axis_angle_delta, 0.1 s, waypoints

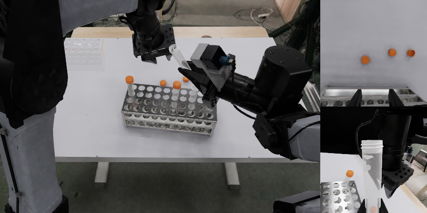R 295 -40 206, 58 81 -9, 76 -51 40, 14. L 416 11 126, 28 -24 -93, 4 -96 26, 36. Camera -56 14 549, 59 0 -81, 0 -100 0

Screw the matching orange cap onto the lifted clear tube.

right position: -0.1 0.0 0.0; rotation: 0.21 0.49 0.85 0.2; gripper: 0.7
left position: 0.5 -0.1 -5.8; rotation: 0.41 0.70 0.59 21.3; gripper: 3.6
